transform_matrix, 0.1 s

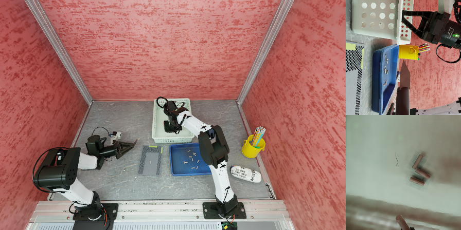R 424 -48 70, 26 19 -95, 18 -97 -15, 5. L 295 165 107, 33 -93 -13, 5 -12 99, 10. Camera -133 -58 888, 64 -1 -77, -1 -100 0
right matrix: 0.948 0.179 0.261 0.424 0.131 -0.973 0.191 -0.048 0.289 -0.147 -0.946 0.070; gripper: 0.005
left matrix: 0.942 0.050 0.333 0.295 0.337 -0.123 -0.933 0.165 -0.006 0.991 -0.133 0.107; gripper: 0.010

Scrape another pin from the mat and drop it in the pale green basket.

right matrix: 0.961 0.081 0.263 0.434 0.040 -0.987 0.158 -0.054 0.272 -0.141 -0.952 0.047; gripper: 0.024
left matrix: 0.932 0.074 0.354 0.296 0.361 -0.124 -0.924 0.173 -0.025 0.990 -0.142 0.103; gripper: 0.000
